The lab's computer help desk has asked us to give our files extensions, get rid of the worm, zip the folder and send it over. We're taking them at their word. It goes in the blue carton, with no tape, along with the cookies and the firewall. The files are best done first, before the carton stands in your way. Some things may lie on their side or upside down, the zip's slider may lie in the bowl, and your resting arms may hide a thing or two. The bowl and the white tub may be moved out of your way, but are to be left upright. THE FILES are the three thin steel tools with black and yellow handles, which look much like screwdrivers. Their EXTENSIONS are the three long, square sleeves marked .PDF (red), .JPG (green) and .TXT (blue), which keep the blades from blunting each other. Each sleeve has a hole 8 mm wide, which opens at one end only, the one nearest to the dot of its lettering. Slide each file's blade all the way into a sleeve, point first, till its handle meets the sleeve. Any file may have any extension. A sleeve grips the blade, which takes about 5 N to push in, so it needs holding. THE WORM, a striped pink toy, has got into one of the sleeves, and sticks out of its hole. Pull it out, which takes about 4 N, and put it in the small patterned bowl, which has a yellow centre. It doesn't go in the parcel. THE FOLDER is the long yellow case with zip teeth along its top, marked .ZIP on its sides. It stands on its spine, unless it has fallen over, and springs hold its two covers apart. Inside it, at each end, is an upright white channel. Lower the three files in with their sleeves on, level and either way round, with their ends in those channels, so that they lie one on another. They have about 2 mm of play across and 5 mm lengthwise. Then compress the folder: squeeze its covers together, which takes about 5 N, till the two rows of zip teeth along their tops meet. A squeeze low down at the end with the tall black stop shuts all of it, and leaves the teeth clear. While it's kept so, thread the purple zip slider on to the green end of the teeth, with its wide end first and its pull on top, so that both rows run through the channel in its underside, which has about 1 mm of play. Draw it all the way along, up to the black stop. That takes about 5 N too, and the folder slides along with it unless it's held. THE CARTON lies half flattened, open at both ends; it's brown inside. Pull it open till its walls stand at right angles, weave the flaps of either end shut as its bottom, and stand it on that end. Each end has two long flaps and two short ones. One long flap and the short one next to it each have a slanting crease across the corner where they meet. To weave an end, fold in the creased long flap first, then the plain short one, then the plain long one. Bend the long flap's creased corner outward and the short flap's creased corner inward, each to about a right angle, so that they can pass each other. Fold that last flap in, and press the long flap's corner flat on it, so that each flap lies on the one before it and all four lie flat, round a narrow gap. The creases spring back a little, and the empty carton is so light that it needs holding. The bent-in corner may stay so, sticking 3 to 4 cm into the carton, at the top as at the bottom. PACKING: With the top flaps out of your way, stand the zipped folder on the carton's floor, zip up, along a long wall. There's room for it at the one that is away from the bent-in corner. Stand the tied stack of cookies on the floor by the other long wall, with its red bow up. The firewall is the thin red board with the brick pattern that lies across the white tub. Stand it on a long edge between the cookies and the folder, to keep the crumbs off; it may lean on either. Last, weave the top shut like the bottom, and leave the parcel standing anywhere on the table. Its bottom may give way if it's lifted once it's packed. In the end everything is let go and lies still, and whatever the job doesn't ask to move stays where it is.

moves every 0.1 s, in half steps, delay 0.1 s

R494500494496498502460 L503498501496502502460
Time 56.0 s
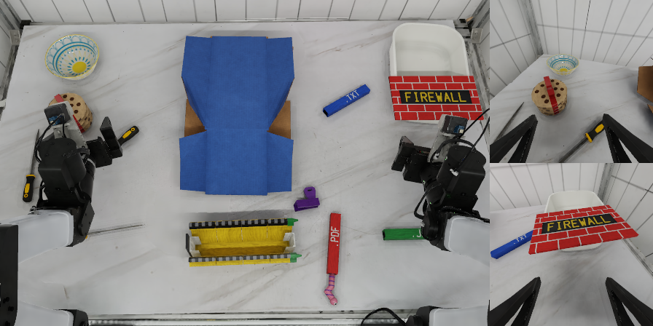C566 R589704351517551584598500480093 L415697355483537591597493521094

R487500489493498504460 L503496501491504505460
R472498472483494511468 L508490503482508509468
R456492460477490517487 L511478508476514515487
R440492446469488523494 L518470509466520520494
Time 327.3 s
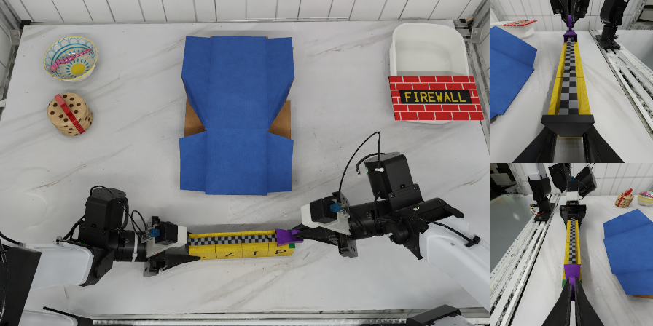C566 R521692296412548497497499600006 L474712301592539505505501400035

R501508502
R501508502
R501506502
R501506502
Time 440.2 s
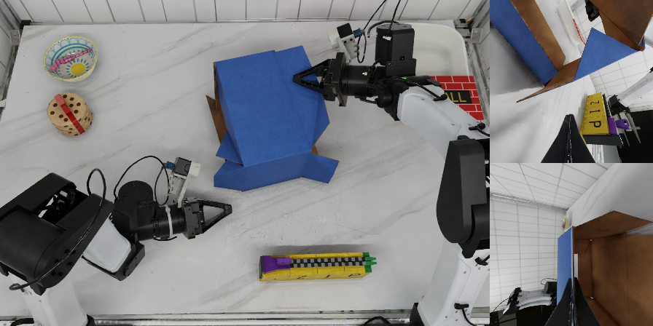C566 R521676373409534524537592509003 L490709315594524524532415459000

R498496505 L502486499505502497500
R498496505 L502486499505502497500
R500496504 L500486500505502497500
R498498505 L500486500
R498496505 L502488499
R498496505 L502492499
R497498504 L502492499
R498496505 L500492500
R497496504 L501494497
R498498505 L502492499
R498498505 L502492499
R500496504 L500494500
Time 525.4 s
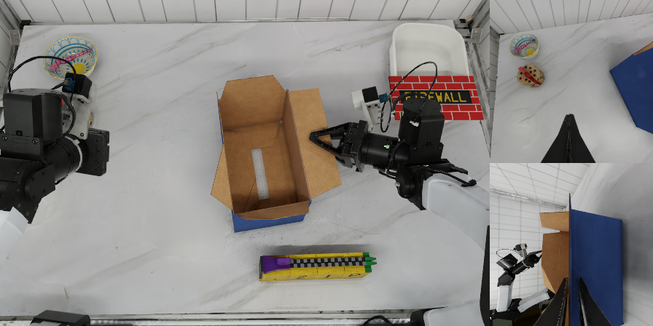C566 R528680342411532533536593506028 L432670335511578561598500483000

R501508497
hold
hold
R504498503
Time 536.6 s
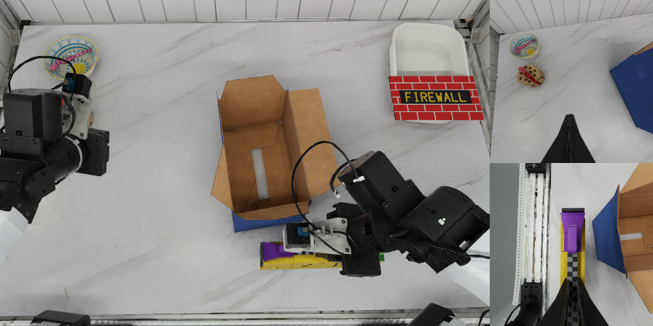C566 R530675286457590504498494600012 L432670335511578561598500483000

R505356479497498508490
R503378485497498508490
R501392488498498510490
R495418516497520511490
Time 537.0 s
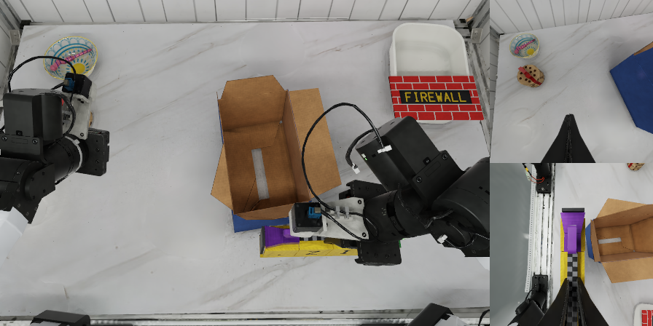C566 R529654286455589506498493600012 L432670335511578561598500483000

R487430543498544513490
R479444577499568514490
R474448604502584512490
R468450623507592514490
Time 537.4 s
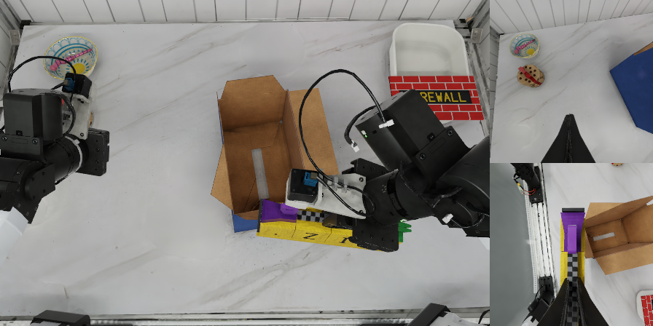C566 R527648290457590509512496599012 L432670335511578561598500483000

R464448637511596517490
R464448641515598519490
R465448639517598518490
R466452636519598519490
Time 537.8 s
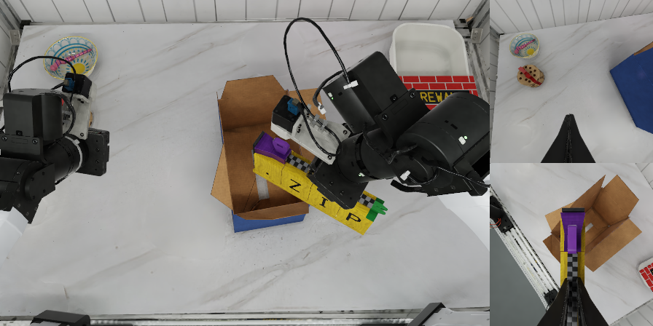C566 R521648310470592525559497580012 L432670335511578561598500483000

R467454635519598519490
R475456620521588518490
R482454607520578517490
R490458584521566514490
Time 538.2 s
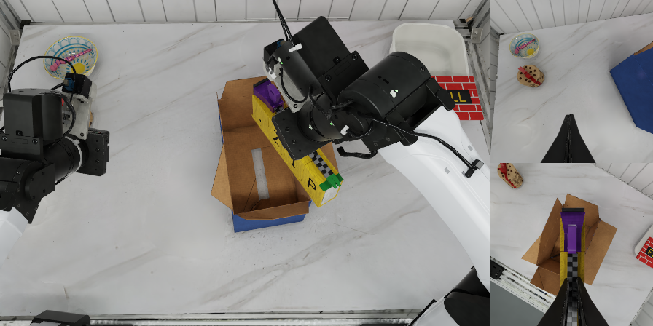C566 R514649328484592536588497548012 L432670335511578561598500483000

R495460568520560512490
R502476551516546509490
R505488543513536507490
R507504535512524505490
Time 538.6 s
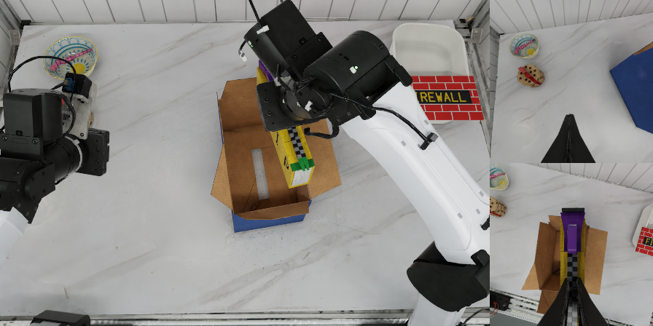C566 R510650338493591541597497524012 L432670335511578561598500483000

R507512530513516502490
R507520526512510501490
R505512527515508503490
R502488529520506508490
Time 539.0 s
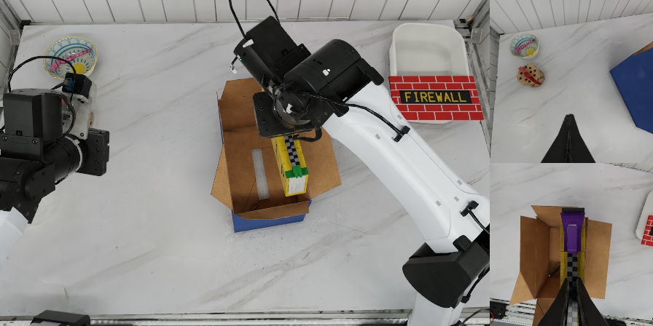C566 R511662339500594535598493518012 L432670335511578561598500483000

R502472529523506510490
R503452528525506514490
R505444527525506514490
R508436523524504512490
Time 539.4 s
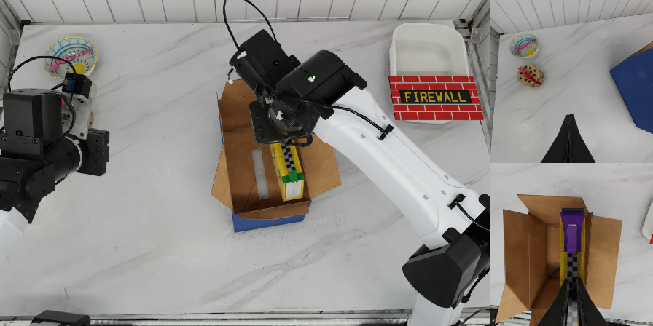C566 R510668339501594533598492518012 L432670335511578561598500483000

R509432520524504512490
R509434518523504510490
R509434518523504510490
R510434519523504510490
R510432519523504510490
R510434519523504510490
R510434519523504510490
R510434519523504510490
R510434519523504510490
R510434519523504510490
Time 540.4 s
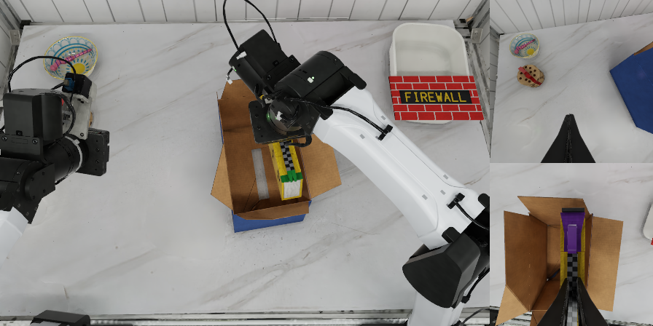C566 R510668340501594534598493518012 L432670335511578561598500483000

R508438516522504511490
R506452515517502507490
R502474512511502503490
R500492513
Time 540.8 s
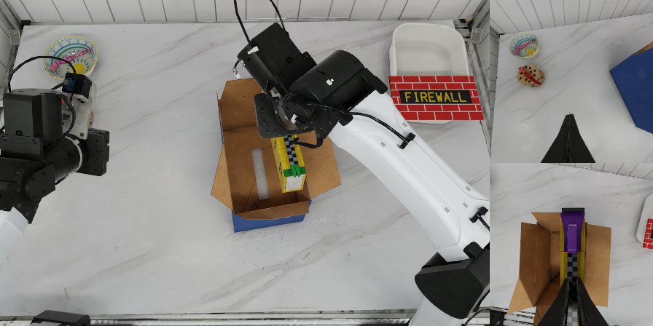C566 R511661340497591541598495517012 L432670335511578561598500483000

R499496512
R498498510
R498496510
R498498510
R497498511
R498498510
R497496511
R497498511
R498498510
R498496510
R495506512503502501490
R493512513503506501490
R490530515503506501490
R489548513502508499490
